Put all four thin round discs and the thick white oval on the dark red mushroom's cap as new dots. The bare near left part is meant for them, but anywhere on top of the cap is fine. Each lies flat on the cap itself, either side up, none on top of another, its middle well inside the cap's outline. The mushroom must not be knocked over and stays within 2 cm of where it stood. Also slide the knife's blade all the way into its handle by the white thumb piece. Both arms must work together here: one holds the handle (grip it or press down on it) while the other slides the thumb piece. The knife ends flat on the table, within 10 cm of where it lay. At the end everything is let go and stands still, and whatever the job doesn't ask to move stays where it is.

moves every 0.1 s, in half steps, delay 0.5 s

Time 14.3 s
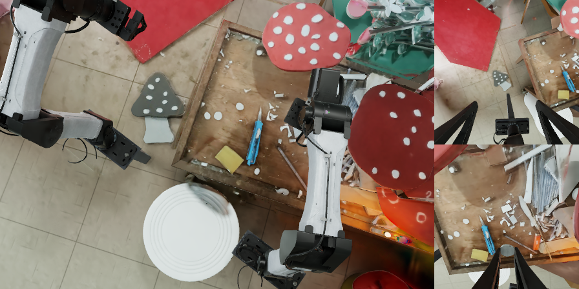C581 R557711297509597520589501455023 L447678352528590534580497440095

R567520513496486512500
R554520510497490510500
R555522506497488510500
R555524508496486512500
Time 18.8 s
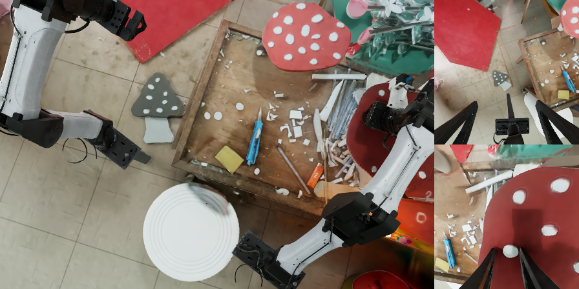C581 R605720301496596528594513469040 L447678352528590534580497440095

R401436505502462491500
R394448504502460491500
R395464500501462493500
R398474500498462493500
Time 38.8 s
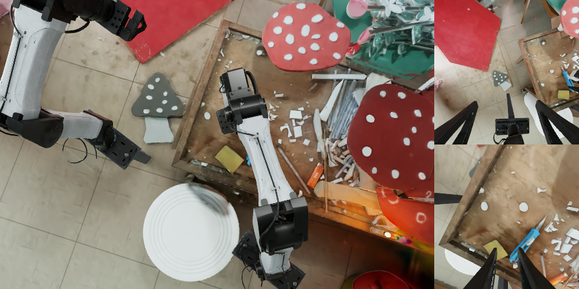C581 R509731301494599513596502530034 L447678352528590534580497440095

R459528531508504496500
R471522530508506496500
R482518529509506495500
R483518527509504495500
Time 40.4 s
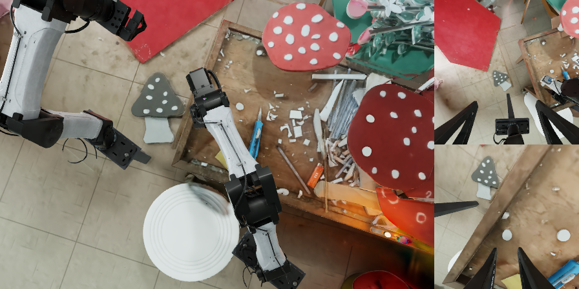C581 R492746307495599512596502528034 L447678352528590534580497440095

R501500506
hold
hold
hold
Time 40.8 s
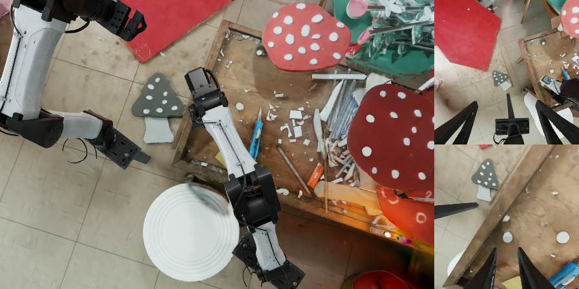C581 R491746309495599514596501528034 L447678352528590534580497440095

hold
hold
R501516498
R503530500
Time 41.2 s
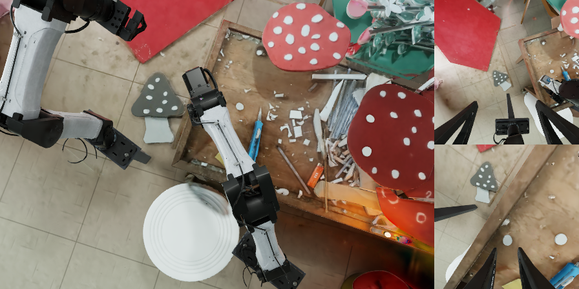C581 R491746310497599516596499527034 L447678352528590534580497440095

R504538498
R505544494
R505540494
R504532495
R504524495
R506522492
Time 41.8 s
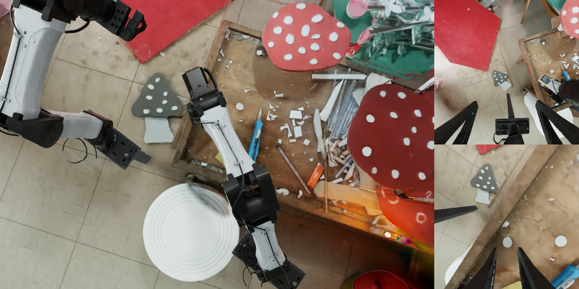C581 R491748311496598517596499527034 L447678352528590534580497440095

R508520491
R506518489
R506514492
R506512492
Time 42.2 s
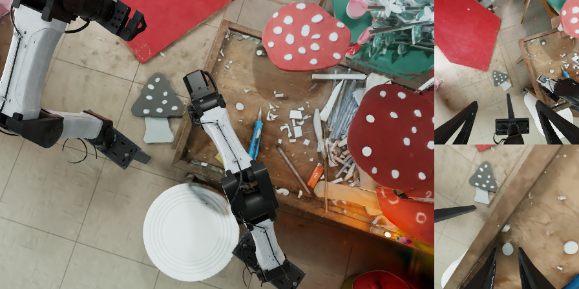C581 R491751311497599517596499527034 L447678352528590534580497440095

R506512492496500499494
R508512491494500498494
R508510491494500498489
R508510491494500498489
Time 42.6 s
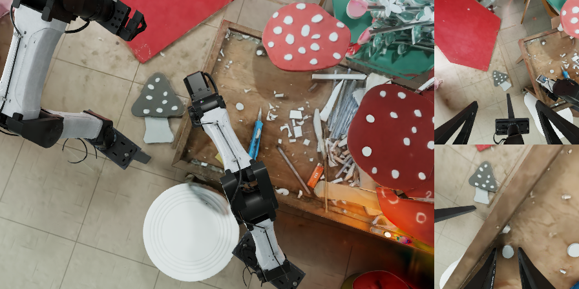C581 R491753311496598517596499527034 L447678352528590534580497440095

R506510489494498498489
R506510489495500496489
R508510491495500496491
R508510491495500496491
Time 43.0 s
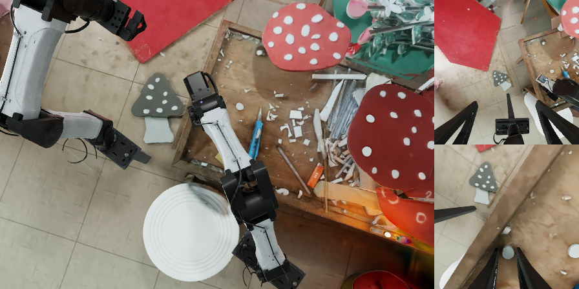C581 R491753311496598517596499527027 L447678352528590534580497440095

R506510492495500496494
R505510494497500497494
R505508494497500497504
R505508494
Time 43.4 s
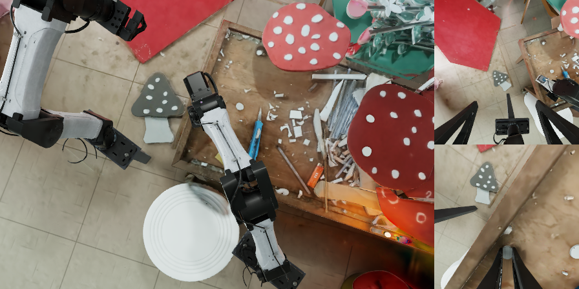C581 R490753310495598517596500527016 L447678352528590534580497440095

R505508494
R505506494
R504494495
R503480497
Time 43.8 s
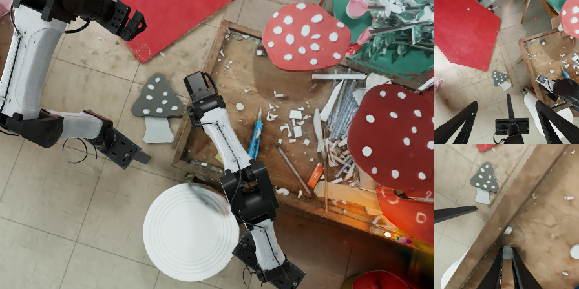C581 R490753310495598517596500527016 L447678352528590534580497440095

R504458498
R501436498
R496436505
R487440516508498506500
R481446526512498510500
R478448531517498511500
R477448535518500512500
R475448537518500512500
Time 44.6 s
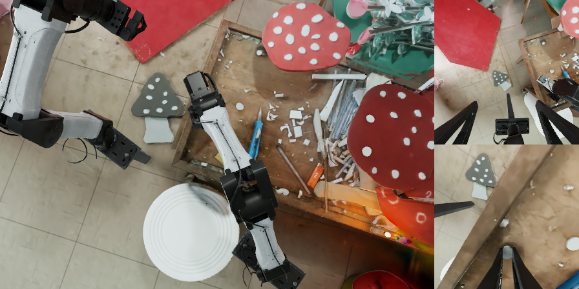C581 R493752307500599511596497527016 L447678352528590534580497440095

R478450534516500513500
R481458526514500511500
R487470516509500508500
R492478507508500506500
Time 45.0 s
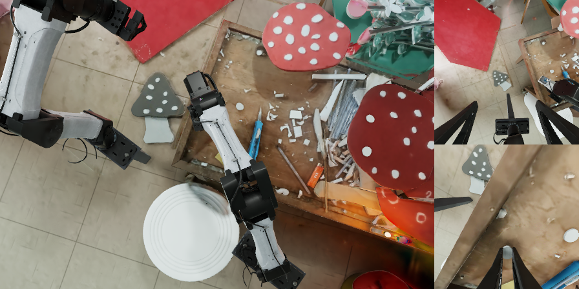C581 R494751306502600508596496527016 L447678352528590534580497440095

R493478505506500505500
R496482505505500504500
R498494499
R501506496
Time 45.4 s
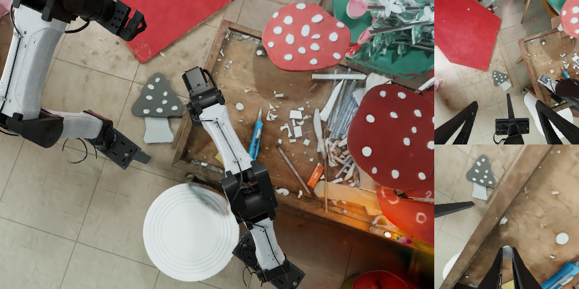C581 R492748309500599513596497527016 L447678352528590534580497440095

R501510496
R502510494
R503510497
R503508497
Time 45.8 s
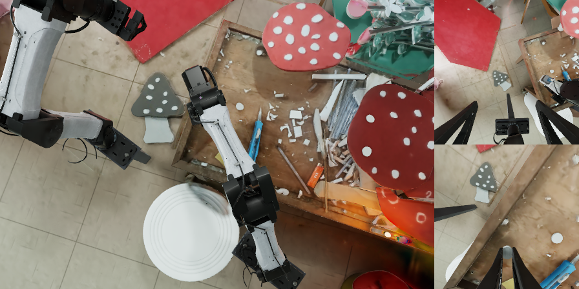C581 R491744311497599516596498527016 L447678352528590534580497440095

R503508497
R501506498
R501506498
R501506498
R501506498
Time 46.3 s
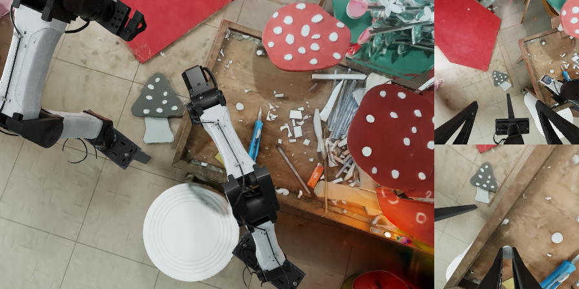C581 R491744310497599516596498527016 L447678352528590534580497440095

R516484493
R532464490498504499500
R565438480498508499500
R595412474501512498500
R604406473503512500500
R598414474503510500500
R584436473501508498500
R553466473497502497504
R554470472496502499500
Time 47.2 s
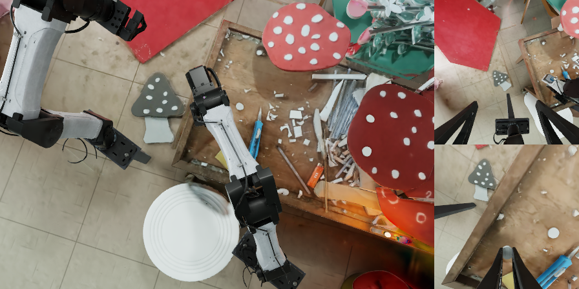C581 R496742308498599514597498525016 L447678352528590534580497440095

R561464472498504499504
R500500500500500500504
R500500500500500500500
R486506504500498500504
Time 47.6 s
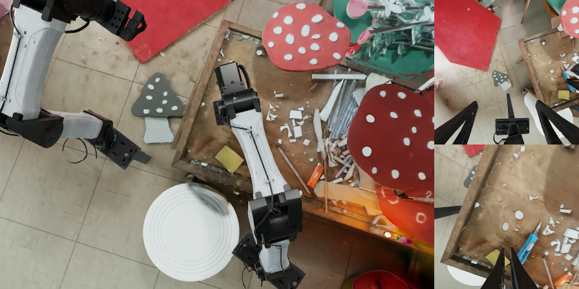C581 R511730306499599517598498517009 L447678352528590534580497440095

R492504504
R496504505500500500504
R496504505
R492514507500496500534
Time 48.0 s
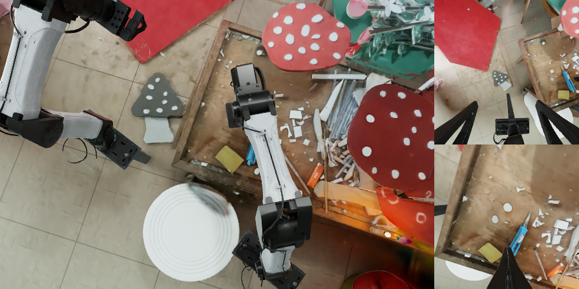C581 R518728304500599515599497515001 L447678352528590534580497440095

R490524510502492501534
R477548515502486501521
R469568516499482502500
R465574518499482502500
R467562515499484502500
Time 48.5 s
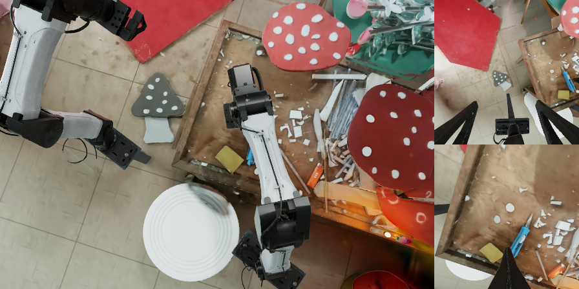C581 R517728304500599515599498516006 L447678352528590534580497440095

R473548514500486503500
R477538515502488501500
R480536512502490501500
R481538508499492502500
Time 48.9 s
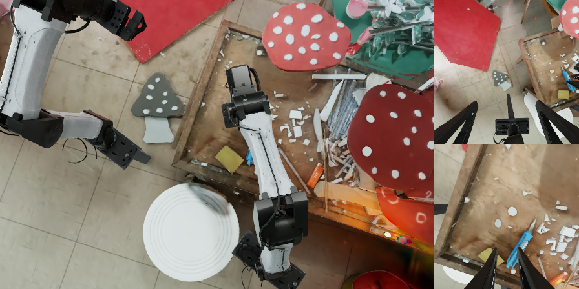C581 R515734305499599515598498520033 L447678352528590534580497440095

R482534503499492502500
R483532502499492502500
R484532500499492502500
R483532502497492500500
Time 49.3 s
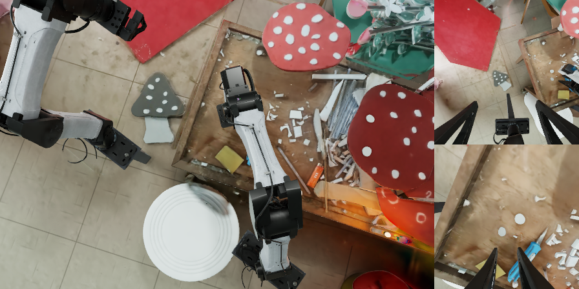C581 R512740307498599516597498525033 L447678352528590534580497440095

R484530500497494500500
R487526500
R490518500
R491514498
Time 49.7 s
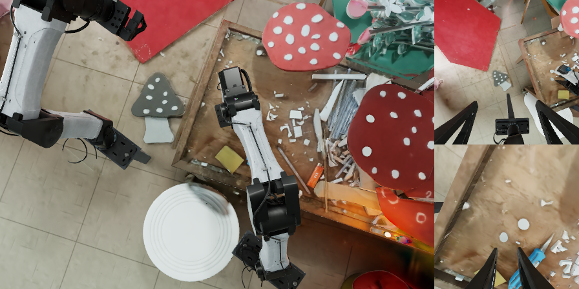C581 R510743309497599516596499527033 L447678352528590534580497440095

R491514498
R493514497
R493514497
R493514497
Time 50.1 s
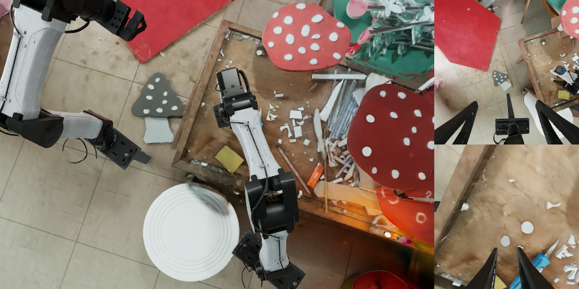C581 R509745309497599516596499528033 L447678352528590534580497440095

R495510496
R497506497
hold
hold
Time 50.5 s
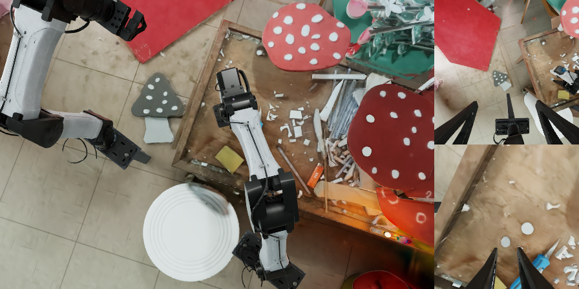C581 R509746309497599516596499529033 L447678352528590534580497440095

hold
R504512495
R505522491
R506528492
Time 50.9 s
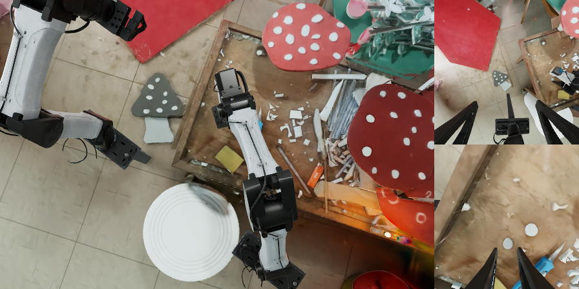C581 R508747309496599515595499530033 L447678352528590534580497440095

R503524500
R501516508
R501514508
R502512504
R503508503
R504508501
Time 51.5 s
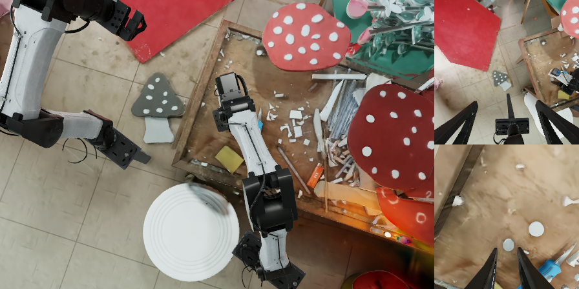C581 R509751306497599513595499530033 L447678352528590534580497440095

R503510500
R503510500
R504510501
R504510501500500500494
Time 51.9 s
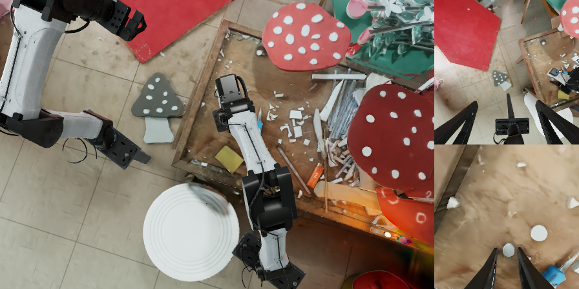C581 R509753307496599514595499530033 L447678352528590534580497440095

R504510501500500500494
R504510501501502498489
R507508501501502498489
R508508499501502498489
R510508498500502497490
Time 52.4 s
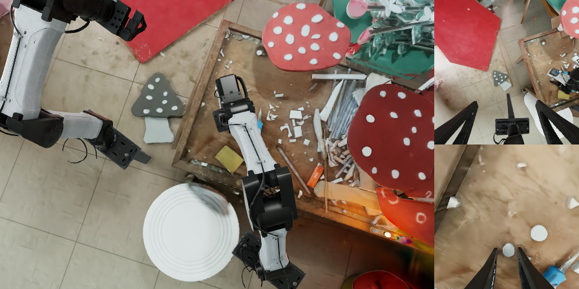C581 R509753307496599515595499531032 L447678352528590534580497440095

R511510496498502496491
R511508496498502496492
R511510496498502496494
R511508496498502496504
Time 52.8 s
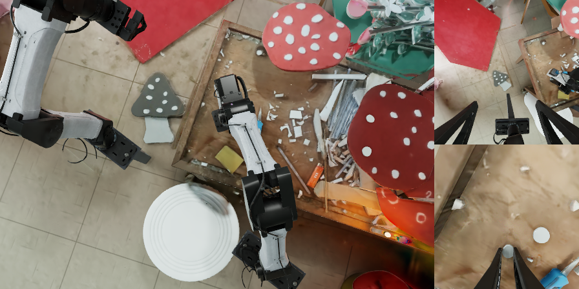C581 R508753307494599516595501531017 L447678352528590534580497440095

R511508496
R511510496
R511508496
R511506496
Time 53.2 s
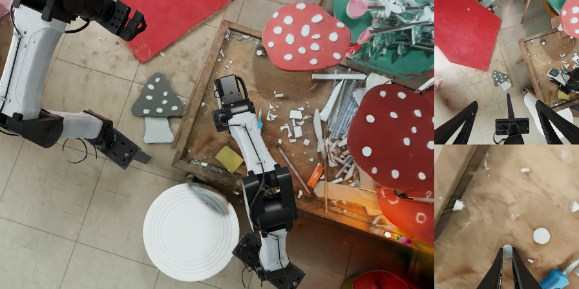C581 R508753307494599516595501531016 L447678352528590534580497440095

R510494498
R510482500
R508460499
R510436500
R507438503
R507446508
R507458503
R507460503
R507460508505502497500
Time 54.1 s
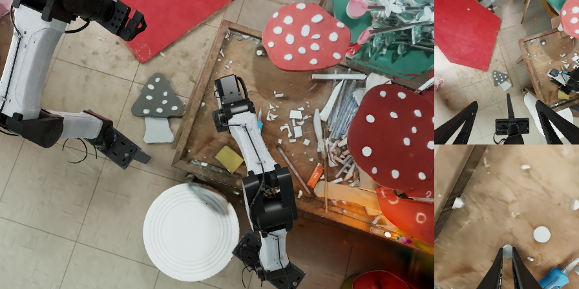C581 R508752307494599514595501531016 L447678352528590534580497440095

R507460511507502498500
R504462511507502498500
R502466510507502501500
R502474507
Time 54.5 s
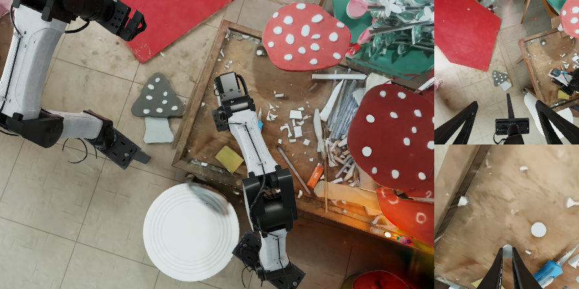C581 R508750306495599512595501531016 L447678352528590534580497440095

R502484504
R500496503
hold
R500504500
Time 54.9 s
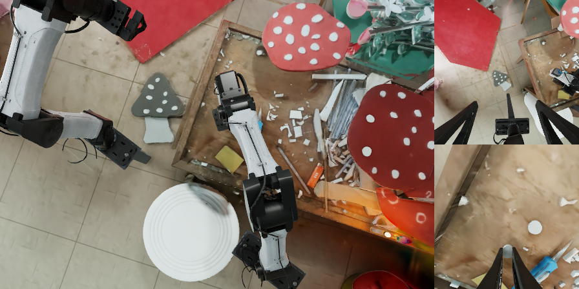C581 R509747307496599513595499531016 L447678352528590534580497440095

R500504500
R499504502
R500504500
R500504500
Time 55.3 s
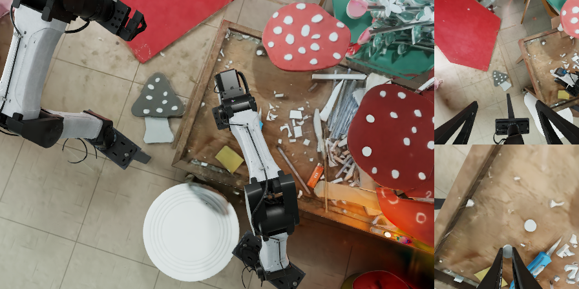C581 R508745307496599515595499531016 L447678352528590534580497440095

R500504500
R499504502
R499504502
R512478494
R526454490500502500500
R556422478503504500500
R585392471506508499500
R609384464506510499500
R620398453502508501500
R605434449494506501500
R589460451492504501500
R570470454492500504500
R547478464493498505500
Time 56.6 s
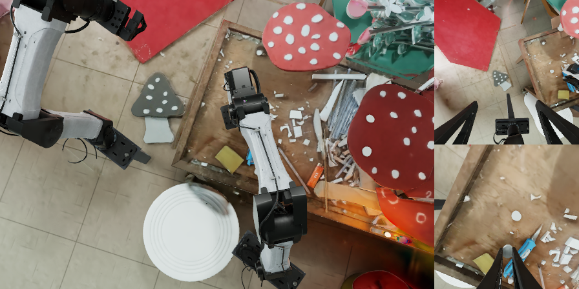C581 R517734306496598518596499526016 L447678352528590534580497440095

R548472466496498505500
R556470468498500506500
R568464467499502507500
R556468476501502506500
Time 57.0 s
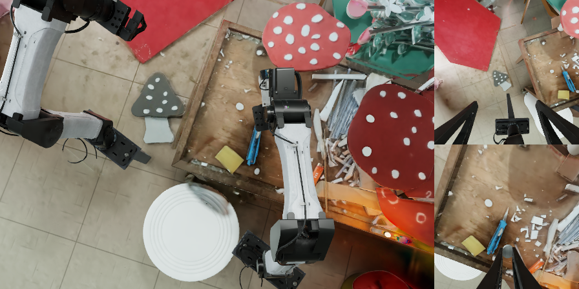C581 R537721301499598520598497518016 L447678352528590534580497440095

R553468476501502506500
R554470474501502506500
R564470472501502508500
R554476474502502507500
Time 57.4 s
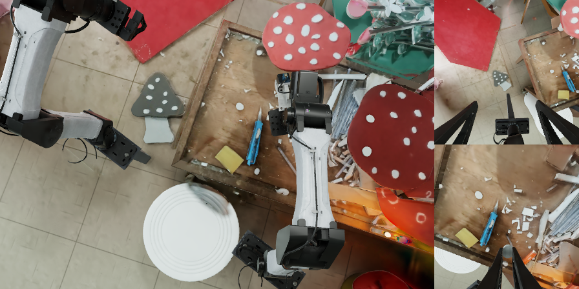C581 R546718297499598518599499515016 L447678352528590534580497440095

R556478476501502508500
R556480476501502508500
R564480475501504508500
R553490479498504509500
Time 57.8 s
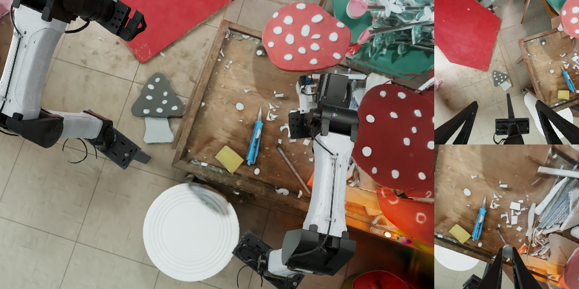C581 R557714294499598518600500510016 L447678352528590534580497440095

R553502479497504510500
R555510480494504513500
R566516479493506515500
R555518483494506513500
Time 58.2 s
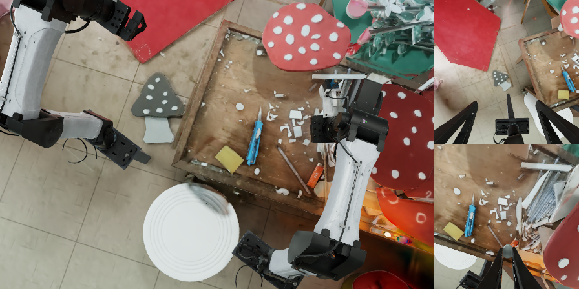C581 R569710291499598520600501504016 L447678352528590534580497440095

R553520481494506513500
R553522481493506515500
R565522483495508516500
R554526484496506515500
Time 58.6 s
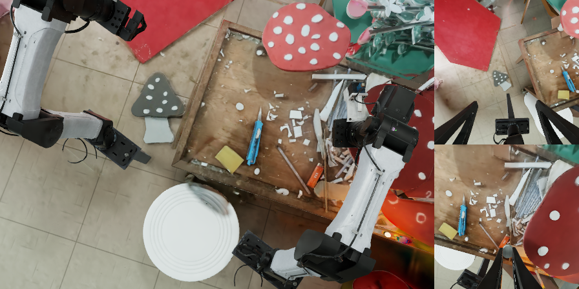C581 R580707288499598522600502498016 L447678352528590534580497440095

R552532480495508516500
R551534482495508516500
R564538485496512517500
R550536486496510517500
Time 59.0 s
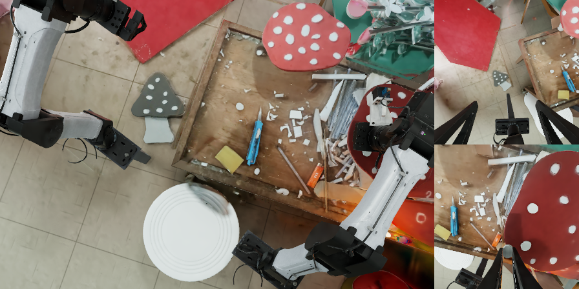C581 R594707285498598521599504489016 L447678352528590534580497440095

R543548486495506516500
R534558489496502515500
R519556495497498513500
R503552500500496513500
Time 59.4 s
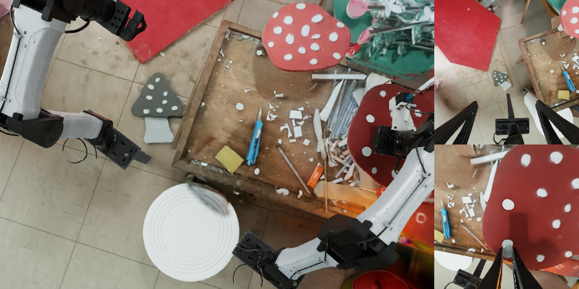C581 R606709282497598521598507482016 L447678352528590534580497440095

R499542502501496511500
R495538503501496508500
R495528503501496508525
R493526502501496508525
